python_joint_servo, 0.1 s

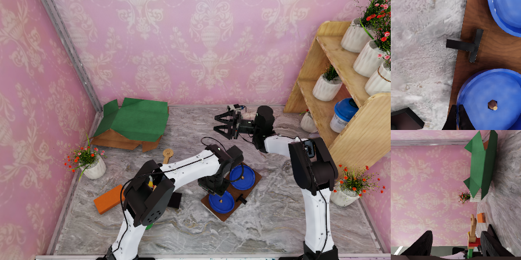R joints 15 128 82 48 -67 91, 481 -16 183, 15 99 -1, -2 0 -100, 61. L joints -51 119 93 -65 -3 -17, 253 8 53, 2 4 -100, -56 -83 -4, 4. Camera -117 69 891, 62 0 -78, 0 -100 0
right.servo_j([0.262, 2.241, 1.433, 0.834, -1.161, 1.594])
right.gripper.move(0.061)
left.servo_j([-0.885, 2.073, 1.623, -1.134, -0.056, -0.293])
left.gripper.move(0.004)

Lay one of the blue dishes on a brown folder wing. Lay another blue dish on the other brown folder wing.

left.servo_j([-0.878, 2.041, 1.548, -1.142, -0.058, -0.270])
left.gripper.move(0.000)
